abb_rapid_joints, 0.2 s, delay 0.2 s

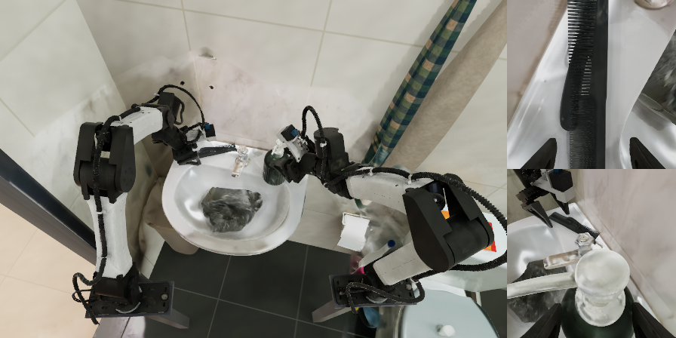R joints 23 88 39 14 -22 -13, 347 -92 119, 55 65 -53, 75 -66 -3, 61. L joints -10 128 92 -44 22 66, 436 170 16, 9 -40 -91, -98 -22 0, 64. Camera -126 10 855, 51 -3 -86, -4 -100 1
T_ROB_R: MoveAbsJ [23.2,88.0,39.1,14.1,-22.1,-12.9], vmax, fine, tool0;
T_ROB_R: g_MoveTo 60.5;
T_ROB_L: MoveAbsJ [-9.6,127.8,91.6,-44.2,22.4,65.6], vmax, fine, tool0;
T_ROB_L: g_MoveTo 64.2;

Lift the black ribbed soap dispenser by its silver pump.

T_ROB_R: MoveAbsJ [23.3,88.2,39.9,14.9,-22.1,-12.7], vmax, fine, tool0;
T_ROB_R: g_MoveTo 60.0;
T_ROB_L: MoveAbsJ [-9.6,128.2,91.4,-43.0,22.5,65.6], vmax, fine, tool0;
T_ROB_L: g_MoveTo 63.0;
